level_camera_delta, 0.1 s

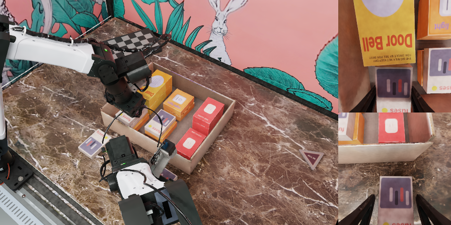R -29 775 415, 35 82 46, 80 -1 -60, 75. L -120 750 646, 17 96 23, 79 0 -61, 57. Camera 813, 0 76 65, 100 0 0

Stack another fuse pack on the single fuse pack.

R500500500500500500501 L500497500500500500493
